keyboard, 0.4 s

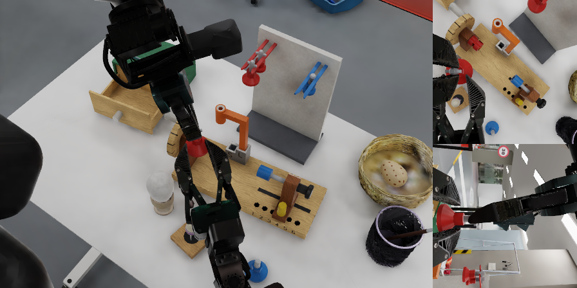R -36 749 537, -24 -24 94, 97 0 24, 34. L -39 720 549, 25 97 7, 24 0 -97, 10. Camera 967, 0 81 59, 100 0 0

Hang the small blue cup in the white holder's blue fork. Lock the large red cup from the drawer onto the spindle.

R> a2 r2 w7 L> x10
